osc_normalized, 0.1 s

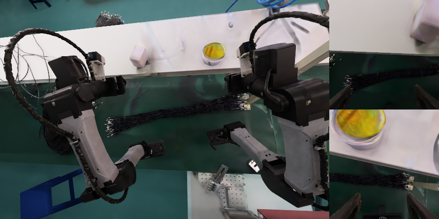R 195 -227 473, 62 -2 -79, 0 -100 3, 66. L 285 236 487, 57 -11 -81, -16 -99 2, 93. Camera 4 12 942, 27 8 -96, -19 -97 -14

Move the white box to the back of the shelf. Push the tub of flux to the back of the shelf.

[0.026, 0.058, -0.009, -0.005, -0.056, -0.025, -0.40, 0.045, -0.067, 0.017, -0.019, -0.048, -0.071, -1.00]
